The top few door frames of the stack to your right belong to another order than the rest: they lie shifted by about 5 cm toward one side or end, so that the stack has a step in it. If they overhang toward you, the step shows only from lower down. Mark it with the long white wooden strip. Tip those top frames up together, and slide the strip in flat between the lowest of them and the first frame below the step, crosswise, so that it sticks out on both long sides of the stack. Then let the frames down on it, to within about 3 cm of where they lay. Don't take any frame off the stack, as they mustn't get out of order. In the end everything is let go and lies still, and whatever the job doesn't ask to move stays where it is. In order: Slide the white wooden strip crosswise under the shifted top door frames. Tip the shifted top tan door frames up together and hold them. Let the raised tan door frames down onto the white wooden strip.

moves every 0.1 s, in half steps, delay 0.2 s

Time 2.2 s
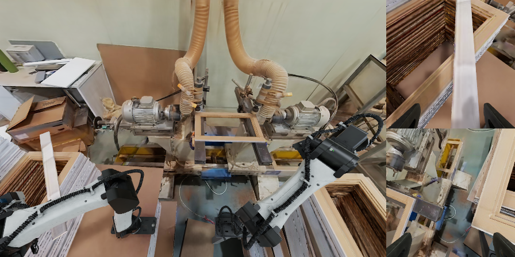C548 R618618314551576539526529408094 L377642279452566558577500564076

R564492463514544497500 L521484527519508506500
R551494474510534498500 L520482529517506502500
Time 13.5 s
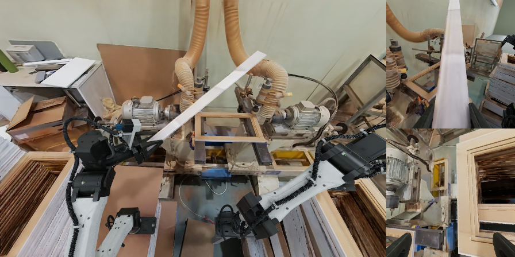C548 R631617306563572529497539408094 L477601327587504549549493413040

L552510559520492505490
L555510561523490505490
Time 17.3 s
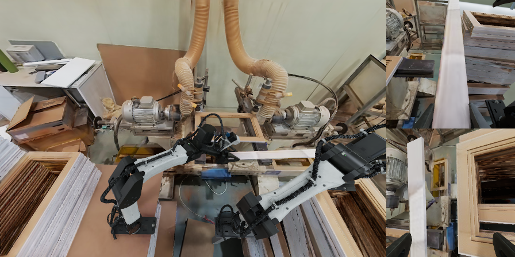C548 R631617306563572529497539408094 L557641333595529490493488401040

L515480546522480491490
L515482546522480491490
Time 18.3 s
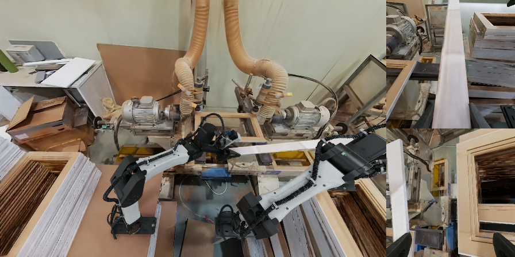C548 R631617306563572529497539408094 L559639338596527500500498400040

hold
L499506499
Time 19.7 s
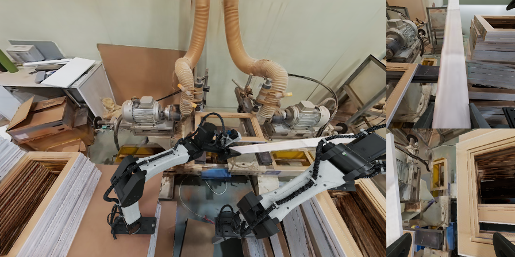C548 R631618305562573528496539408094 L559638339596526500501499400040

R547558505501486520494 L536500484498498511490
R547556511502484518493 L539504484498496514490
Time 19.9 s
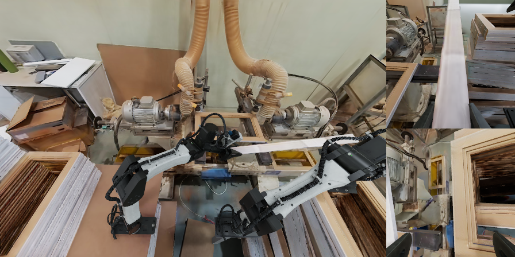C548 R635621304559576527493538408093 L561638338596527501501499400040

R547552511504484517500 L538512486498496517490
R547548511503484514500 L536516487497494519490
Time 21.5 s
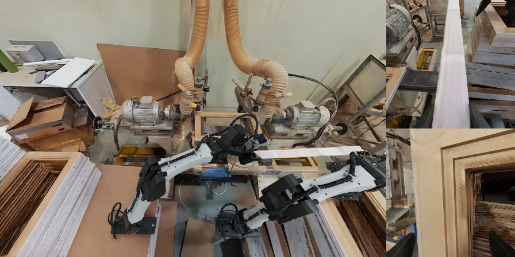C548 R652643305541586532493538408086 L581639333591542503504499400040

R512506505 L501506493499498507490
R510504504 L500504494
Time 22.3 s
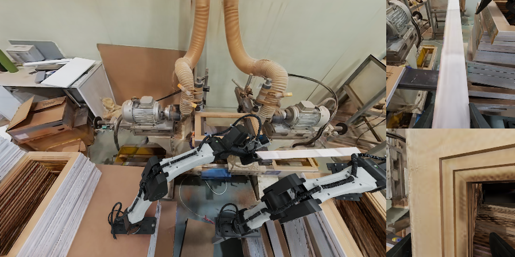C548 R654645305541585534495539408086 L582640332589545504505499400040

hold
hold
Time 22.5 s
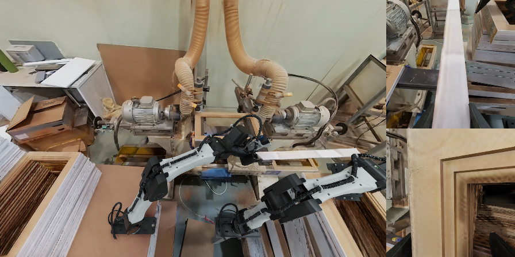C548 R654645305541585534496539408086 L582640332589545504505499400040

hold
hold
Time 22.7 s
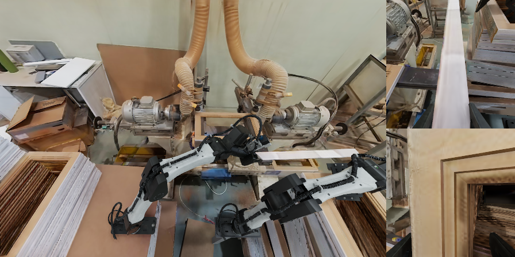C548 R654645305541585534496539408086 L582640332589546504505499400040

R499500499499502501486
R500500494499502501486
R500500492500502500482
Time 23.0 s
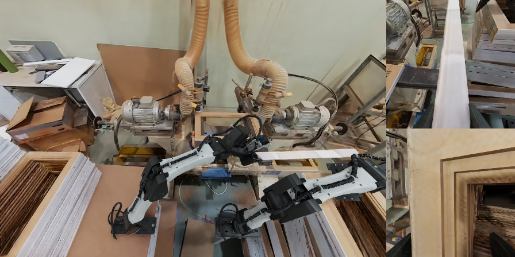C548 R654645305541585534496539408082 L582640332589546504505499400040

R498500490500502500488
R498498493500500500460
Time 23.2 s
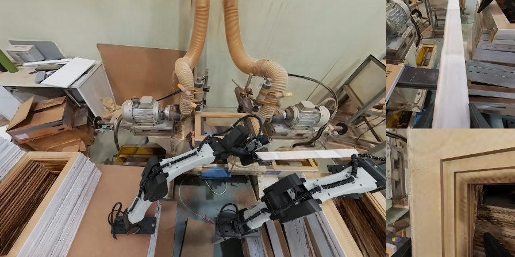C548 R654645305541585534496539408070 L582640332589546504505499400040

R497500492497502500460
R495504482492504503460
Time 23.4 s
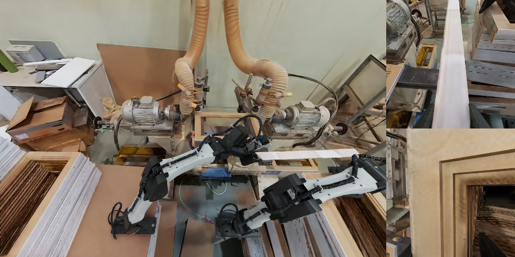C548 R655645306541584536497541409054 L582640332589546504505499400040

R495504482492506503460
R495504482492506503460
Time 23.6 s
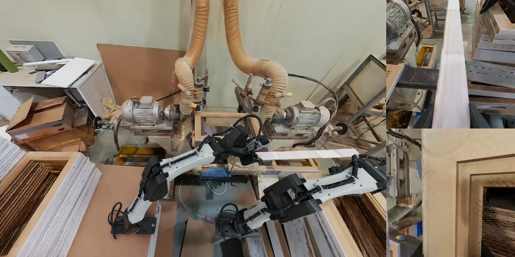C548 R655644306541583538498542409044 L582640332589546504505499400040

R495504482492506503460
R494500483494504503490
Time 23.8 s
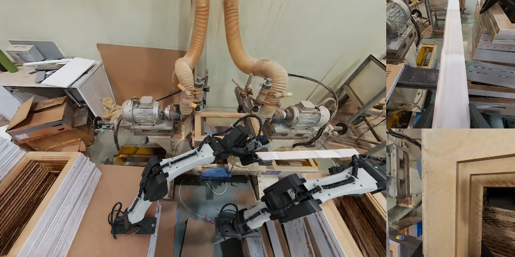C548 R655644306541583538498542409044 L582640332589546504505499400040

R495496485494504503490
R497484486499504501490
R497472486
R497460489504504501490
R495446490508506500490
R495430493514506497490
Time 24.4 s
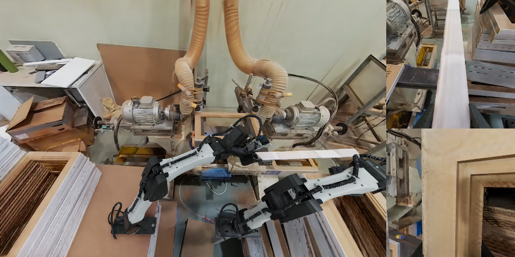C548 R655644306539584538498542409043 L582640332589546504505499400040

R497416497518506495490
R497412497520506494490
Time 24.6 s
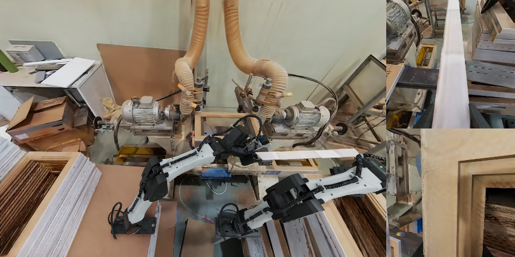C548 R654643306537584539498542409043 L582640332589546504505499400040

R496414499520508494490
R496426499517508494490
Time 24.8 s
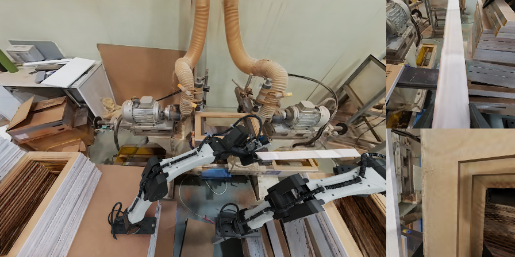C548 R654639306537583542498546411043 L582640332589546504505499400040

R494436500515506495490
R494448500513506495490
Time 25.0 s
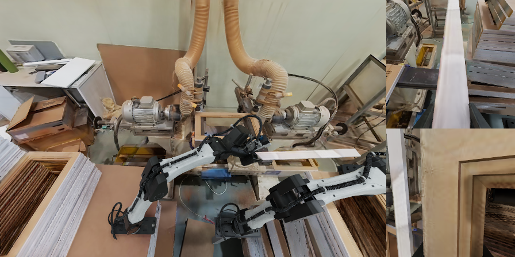C548 R655635305538581544498549413042 L582640332589546504505499400040

R494456503510506495490
R494462503508506494490
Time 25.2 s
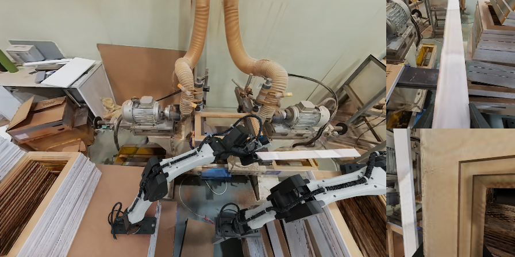C548 R655633305538580546498550413042 L582640332589546504505499400040

R496462502508506494490
R496462502508506494490
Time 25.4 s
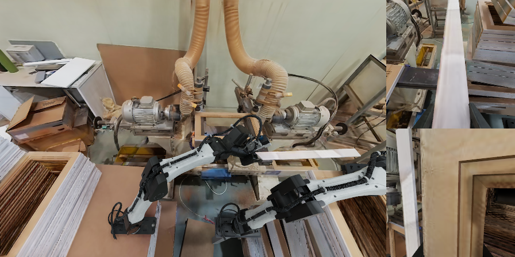C548 R655633305538580546498551414042 L582640332589546504505499400040

R496462502508506494490
R494466503507506495490
R494472503507506495490
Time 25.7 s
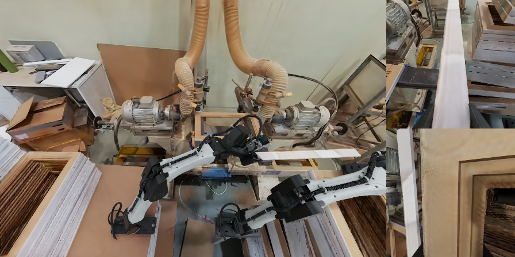C548 R655632305538580546498551414042 L582640332589546504505499400040

R494482503506504497490
R495486506
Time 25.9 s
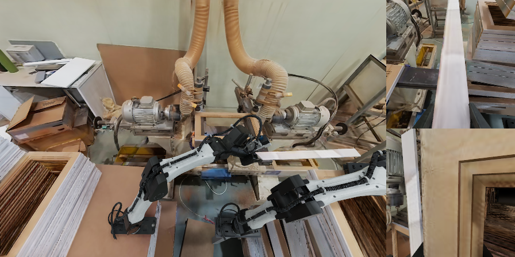C548 R655630305540579547497552414042 L582640332589546504505499400040

R496486504
R494488503
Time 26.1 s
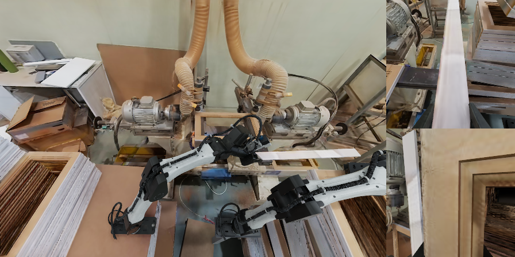C548 R655630305540579547497552415041 L582640332589546504505499400040

R494488503
R494488503
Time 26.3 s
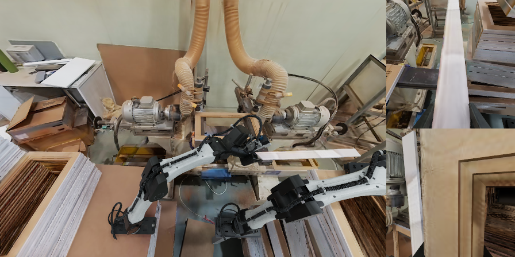C548 R655630305540579546496552415041 L582640332589546504505499400040

R494492503
R496496504
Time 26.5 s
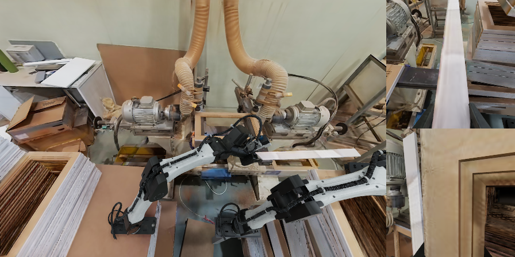C548 R655629305541579546496553415040 L582640332589546504505499400040

R499500504
R500504506
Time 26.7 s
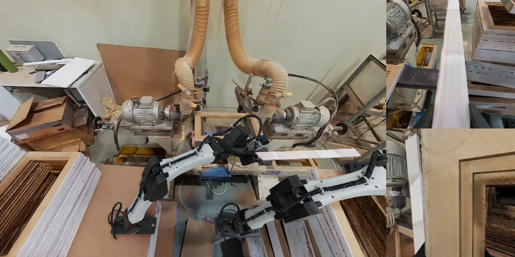C548 R654628305542578546495553415039 L582640332589546504505499400040

R502504504
R500504503
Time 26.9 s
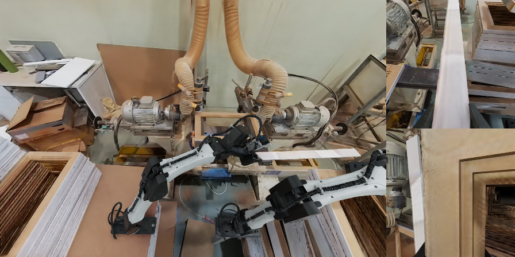C548 R654628305542578546495553415039 L582640332589546504505499400040

R500504503
R500504503
R500504503
R500504503
R500504503
R500504503
L501500496
L504500490501502499490
L508500477501506499490
L513500466501508499490
L518502445500512500490
L521502430500514500490
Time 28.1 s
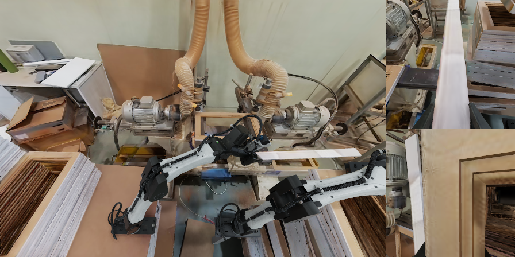C548 R654628305542578546495553415039 L582640331589545504505499400040

L522502423500516500490
L521502421500516500490
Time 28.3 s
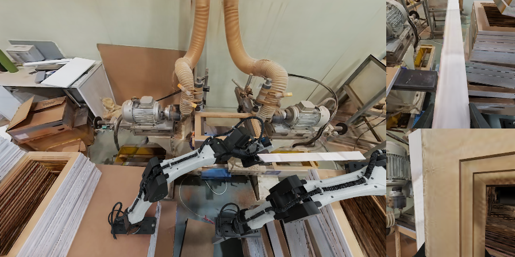C548 R654628305542578546495553415039 L583640328589545502502499400040

L519504423500516500490
L517504426500514500490
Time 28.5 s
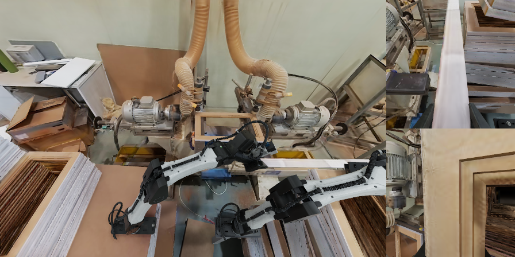C548 R654628305542578546495553415039 L585640322589545498498499400040

L515504424500514500490
L515504424500514500490
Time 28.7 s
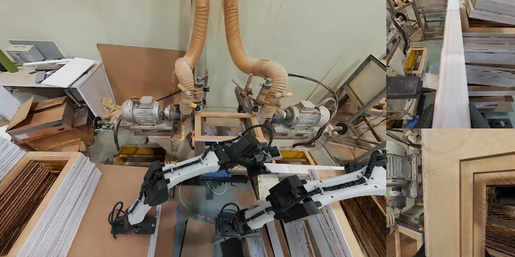C548 R654628305542578546495553415039 L587640316589545495495499400040

L513506430500514500490
L509510437499512501490
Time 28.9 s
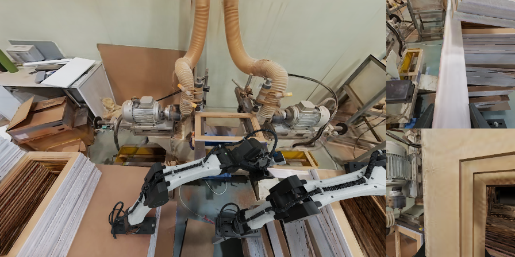C548 R654628305542578546495553415039 L588640311589545491491499400040

L506516452499510501490
L504522463499508501490
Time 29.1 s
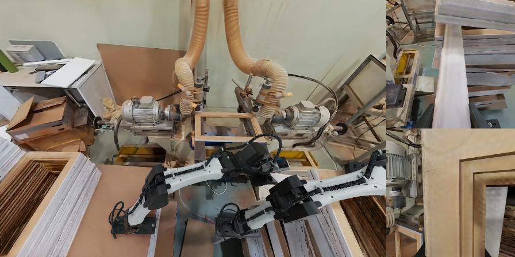C548 R654628305542578546495553415039 L590640305589545488487499401040

R500504503 L502528474
R500510503499500501490 L499536483
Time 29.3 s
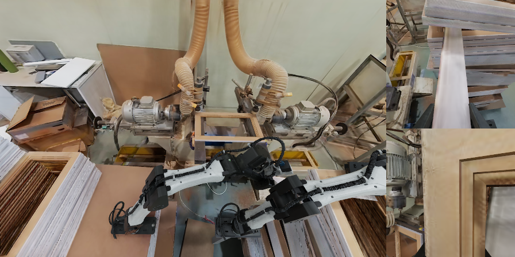C548 R654628305542578546495553415039 L590639302589544486485499401040

R502522504494500500490 L498532485
R502528504493502499490 L498522487
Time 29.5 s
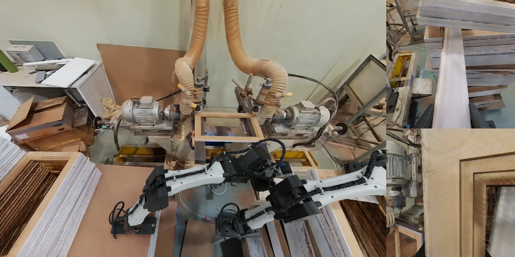C548 R654629305541578546496553415039 L591641301588544486484499401040

R504534504490502499490 L498512487
R504530504491504498490 L498510487
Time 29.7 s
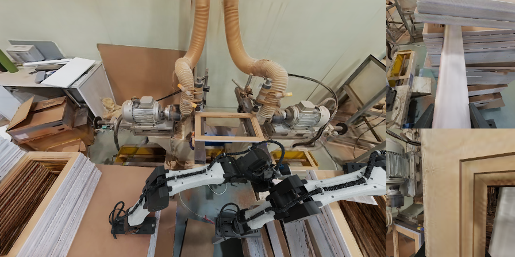C548 R654631305540579546496552414039 L591643301588545486484499401040

R506518503494504497490 L497512486
R506516503496504496490 L495514487
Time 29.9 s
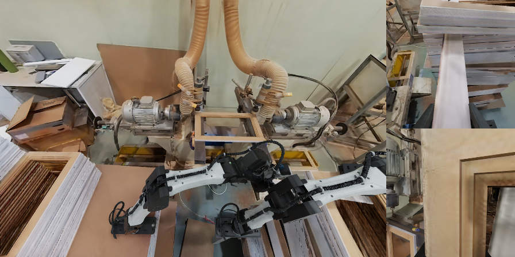C548 R654635305539581544496549413039 L591643301588545486484499401040

R507510504497504497490 L495510487
R507510504497504497490 L494504489
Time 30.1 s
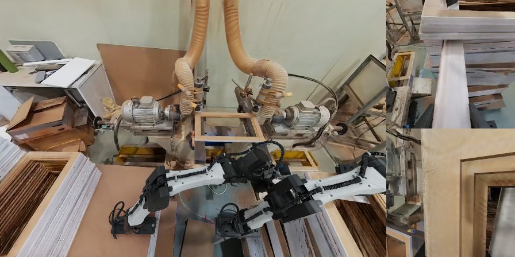C548 R654637306539582542496547412039 L591644301588544486484499401040

R509502502498504496490 L494504489
R509504502498504496490 L493502490
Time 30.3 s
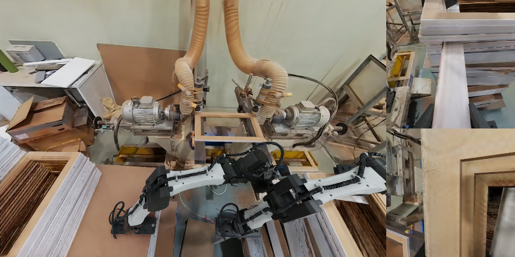C548 R654639306539583541496545411039 L591644301589544485484499401040

R509506502498504496490 L493502490
R509506502498504496490 L491502492
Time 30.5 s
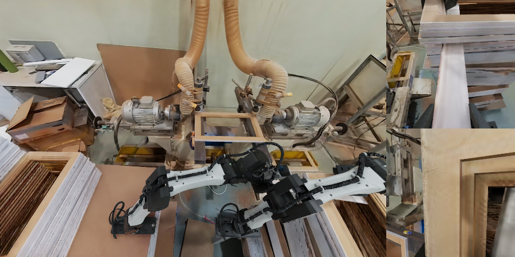C548 R654640306539583540496545411039 L591644301589544485484499401040

R509502502498504496490 L491502492
R510502501498504496490 L493502493
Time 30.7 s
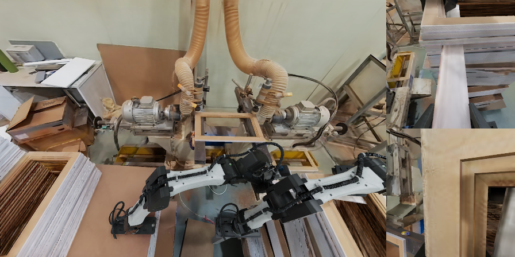C548 R654641306539584539496544410039 L591644300589544485484499401040

R511502502498504496490 L494502495
R511500502498504496490 L494502495
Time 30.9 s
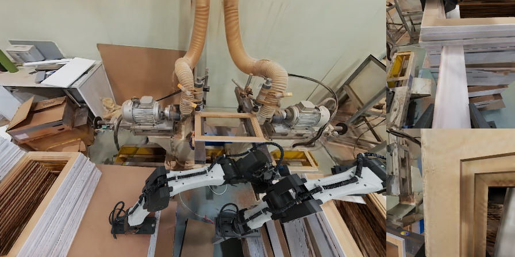C548 R653641306539584539496543410039 L591644300589544485484499401040

R511500502498504496490 L494502495
R511500502 L494502495
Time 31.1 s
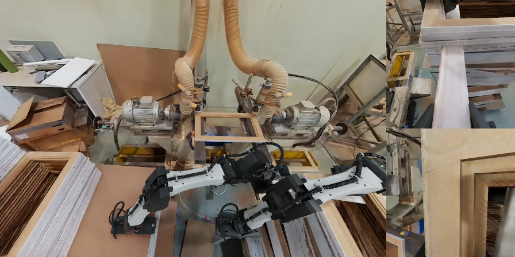C548 R653642306539584539496543410039 L591644300589544485484499401040

R511500502498504496490 L494502495
R513500501498504496490 L496502496
R513500501 L496504496
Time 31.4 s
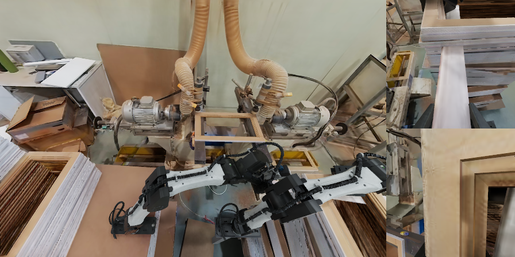C548 R653642306539584539497543410039 L591644300589544485484498401040

R511498500 L497504497
R511498500 L497504497
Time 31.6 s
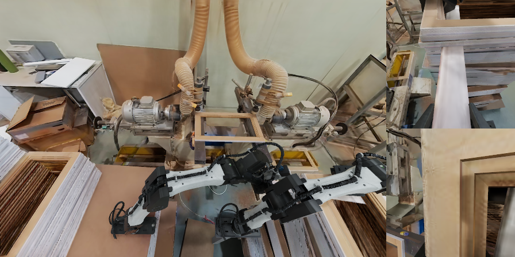C548 R653642306539584539497543410039 L591644300588544485484498401040

R511498500 L499504499
R511498500 L499504499
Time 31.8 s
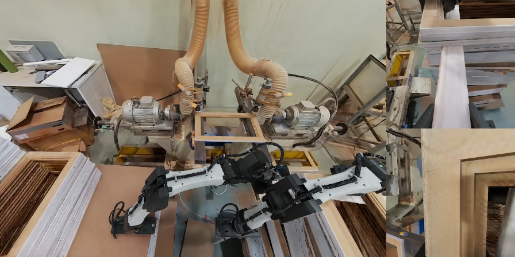C548 R653642306539584538496543410039 L591644300588545485484498401040

R511498500 L499504499
R510498501 L500504497
R510498501 L500504497
R510496501 L499504499
R510498501 L499504499
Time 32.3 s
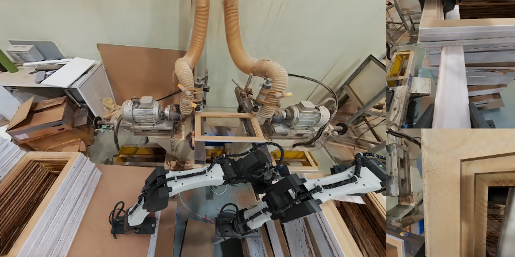C548 R653642306539584538496543410039 L591644300588545485484499401040

R509498502 L500504497
R509498502 L499504499
R509498502 L500504497
R509498502503500497515 L499504499499502501520
R509498502503500497515 L499504499499502501520
R509498502501500496513 L500504500499500501518
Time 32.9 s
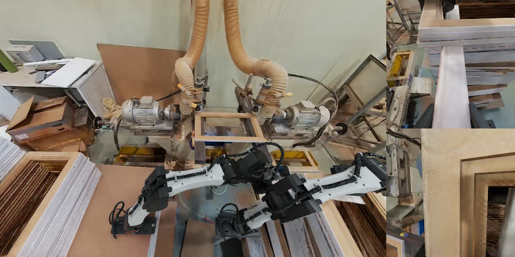C548 R654642306539584538495543410039 L591644300588545485484499401040

R493508493497494503500 L506498517500490497500
R490508493494492503500 L508496518499488499500
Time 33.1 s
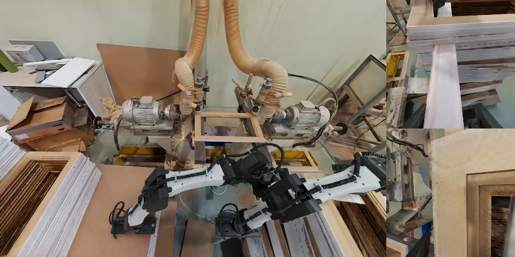C548 R656641307543582538493545411052 L590645297587546480479498402059

R488508495494492503500 L506498517499490499500
R486502492496492504500 L502490518500490497500
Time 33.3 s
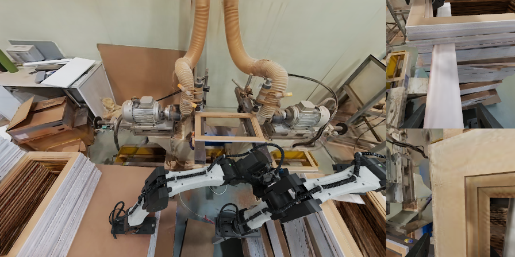C548 R656640307544582538493545411052 L590645297587546480479498402059

R482496487496494504500 L497484519500490497500
R472478480497494506515 L484468520500490497500
